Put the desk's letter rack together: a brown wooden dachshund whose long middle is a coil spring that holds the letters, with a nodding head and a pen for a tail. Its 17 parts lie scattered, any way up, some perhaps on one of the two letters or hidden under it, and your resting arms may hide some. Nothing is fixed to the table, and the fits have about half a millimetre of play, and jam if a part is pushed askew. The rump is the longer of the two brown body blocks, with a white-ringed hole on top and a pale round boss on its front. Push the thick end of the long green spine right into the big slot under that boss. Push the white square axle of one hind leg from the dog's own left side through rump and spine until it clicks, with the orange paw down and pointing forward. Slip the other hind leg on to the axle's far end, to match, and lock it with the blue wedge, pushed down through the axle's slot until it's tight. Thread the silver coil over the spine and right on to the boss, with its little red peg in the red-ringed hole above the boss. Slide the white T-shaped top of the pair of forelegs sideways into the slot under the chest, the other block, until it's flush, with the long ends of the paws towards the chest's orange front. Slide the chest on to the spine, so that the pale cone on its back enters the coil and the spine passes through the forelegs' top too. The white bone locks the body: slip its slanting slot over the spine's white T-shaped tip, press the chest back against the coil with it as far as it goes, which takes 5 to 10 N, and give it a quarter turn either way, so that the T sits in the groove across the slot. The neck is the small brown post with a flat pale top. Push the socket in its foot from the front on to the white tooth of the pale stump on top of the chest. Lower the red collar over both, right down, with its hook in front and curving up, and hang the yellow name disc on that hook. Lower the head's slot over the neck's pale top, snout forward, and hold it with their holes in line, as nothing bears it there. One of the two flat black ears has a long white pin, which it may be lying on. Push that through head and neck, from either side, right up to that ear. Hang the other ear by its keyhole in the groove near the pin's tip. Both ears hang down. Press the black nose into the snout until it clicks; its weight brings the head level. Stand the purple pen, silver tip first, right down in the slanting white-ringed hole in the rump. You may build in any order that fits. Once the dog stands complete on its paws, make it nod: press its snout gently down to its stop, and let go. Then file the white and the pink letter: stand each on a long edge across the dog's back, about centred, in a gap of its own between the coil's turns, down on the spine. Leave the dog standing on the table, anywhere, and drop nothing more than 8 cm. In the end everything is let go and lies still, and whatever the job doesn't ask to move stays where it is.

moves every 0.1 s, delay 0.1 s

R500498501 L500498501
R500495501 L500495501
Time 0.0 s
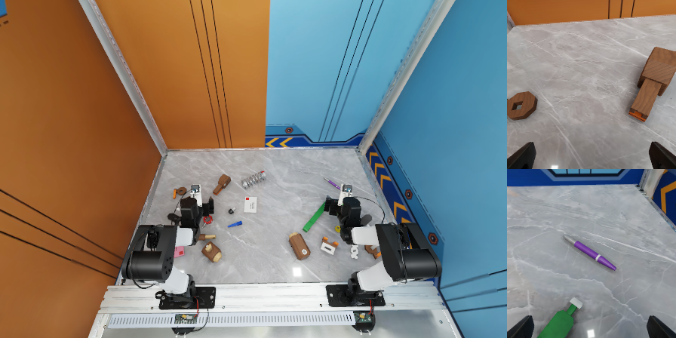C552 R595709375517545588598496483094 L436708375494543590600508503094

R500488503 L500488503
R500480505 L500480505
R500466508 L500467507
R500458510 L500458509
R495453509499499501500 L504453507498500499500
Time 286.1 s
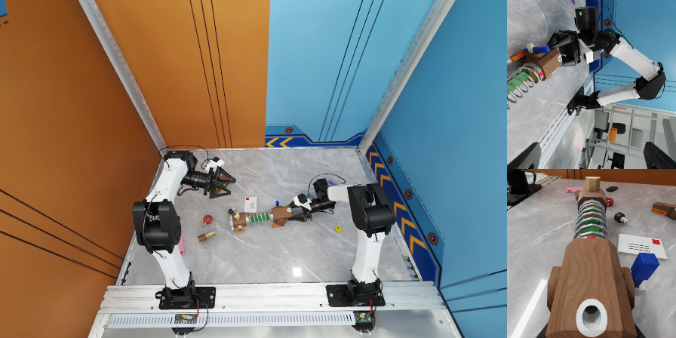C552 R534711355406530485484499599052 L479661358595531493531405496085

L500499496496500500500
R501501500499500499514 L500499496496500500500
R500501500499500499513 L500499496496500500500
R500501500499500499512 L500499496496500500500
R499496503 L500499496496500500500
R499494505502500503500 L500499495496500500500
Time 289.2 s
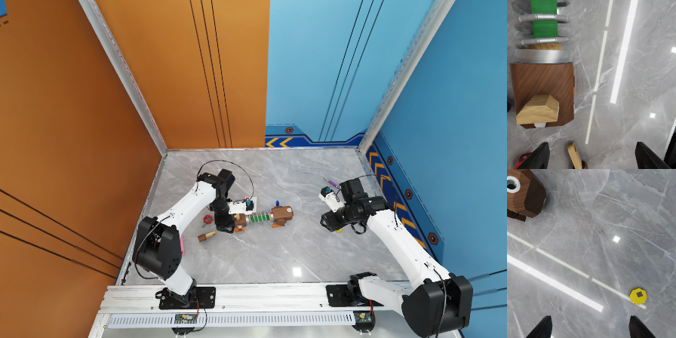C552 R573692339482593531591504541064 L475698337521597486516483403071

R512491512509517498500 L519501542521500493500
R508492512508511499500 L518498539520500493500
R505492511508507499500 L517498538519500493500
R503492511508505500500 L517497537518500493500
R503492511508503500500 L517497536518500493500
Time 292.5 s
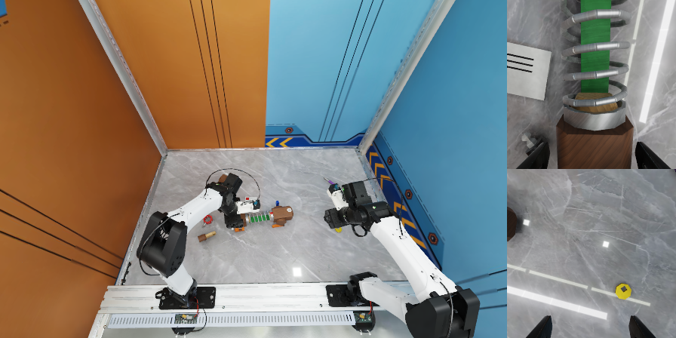C552 R576690342488591540596500527064 L483708348527596505515501401071

L502515499
L500513498
L500513498
L499513497497501502500
L499513497497501502500
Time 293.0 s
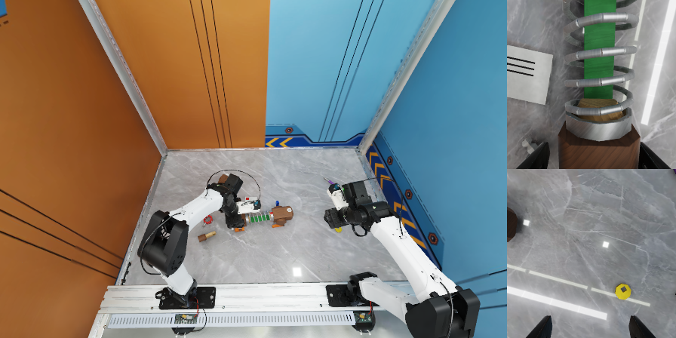C552 R575690342488591540596500527064 L484710349527596506515502401071

L499511496498501502460
L499506498499501501460
L500502500500501500460
L500501500500501500460
L500501500500501500460
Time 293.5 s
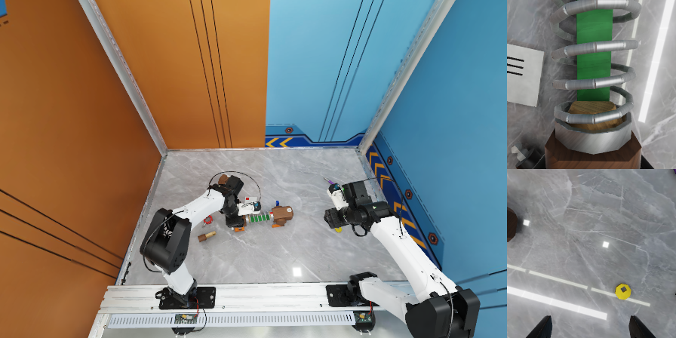C552 R575690342488591540596500527064 L484712348526596504515500401053

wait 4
L500498499500499500490
L501495497500497500490
L501494493500493500490
L502493489500489500490
L504493481500482499490
L506493477500477499490
L509493473499471499490
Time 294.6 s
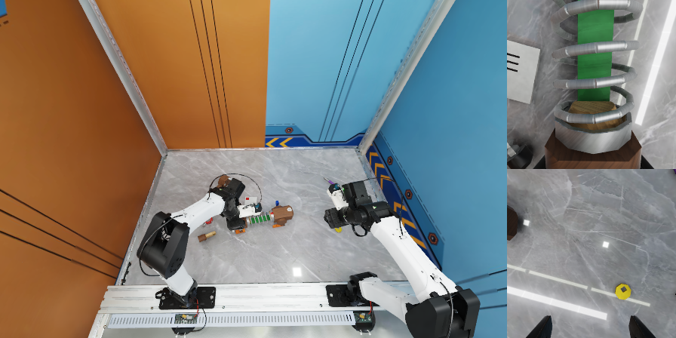C552 R575690342488591540596500527064 L485712345525597507523501403053

L512493473499466498490
L515494474500462498490
L517493476500459498490
L517493482501460498490
L516493488501461498490
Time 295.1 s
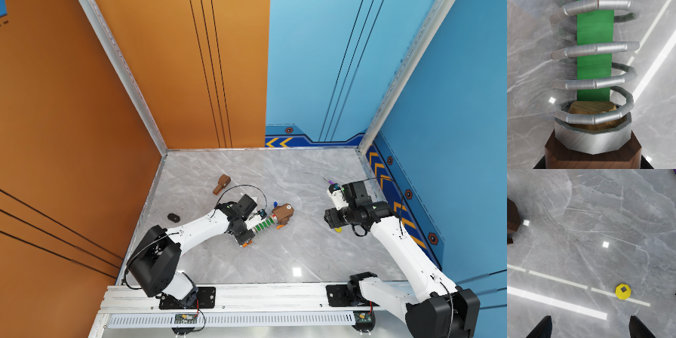C552 R575690342488591540596500527064 L492712331521597513554500416053

L512494494502466499490
L508495499503470499490
L503497504503475500490
L501499507503479500490
L499500508502484500490
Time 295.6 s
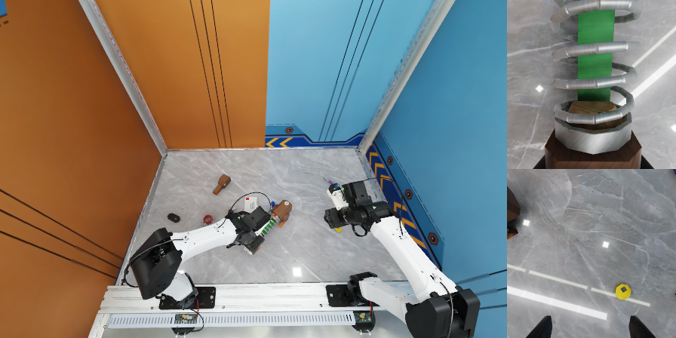C552 R575690342488591540596500527064 L498712326517597519576500434053

L498501508502488500490
L498501508501490500490
L497501508501492500490
L497501508501492501490
L497501508501493501490
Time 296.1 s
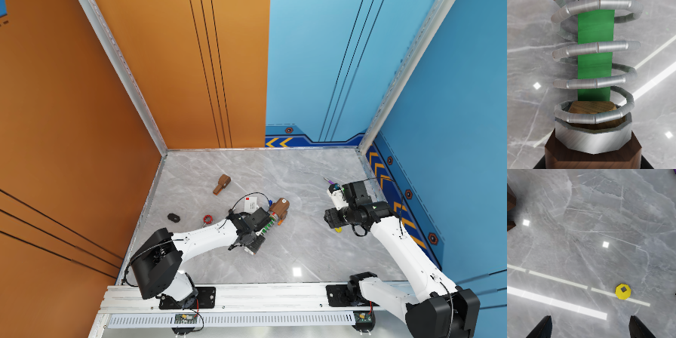C552 R575690342488591540596500527064 L498712326517597520578499438053

L497501508501493501490
L497501507502494501490
L497501507502495501490
L497501507502495501490
L497501507502495501490
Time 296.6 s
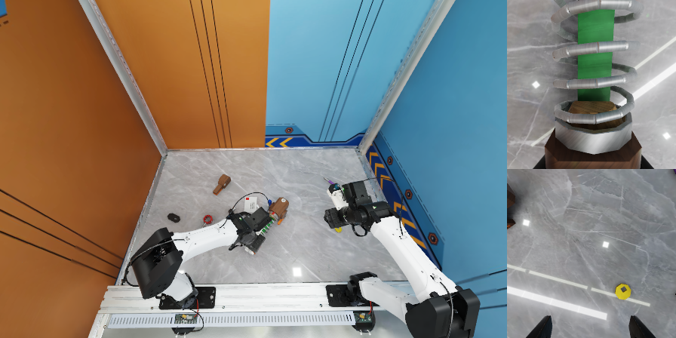C552 R575690342488591540596500527064 L498712326516597520580499439053

L497501507502496501490
L497501507502496501490
L497501506502496501490
L497501506502496501490
L499501504501498501490
L500500501500500500490
